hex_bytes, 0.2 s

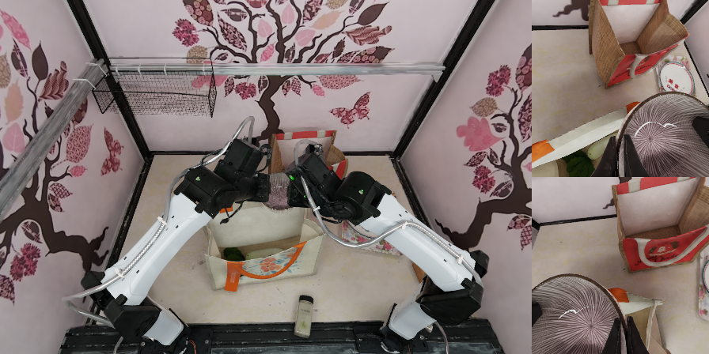R 98 557 423, -17 69 70, 98 19 6, 8. L -5 558 431, 36 71 60, 93 -25 -26, 6. Camera 896, 1 77 64, 100 -2 0

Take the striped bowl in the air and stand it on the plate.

80A804800800800800FFF7F87EB80C8187F382CFFF
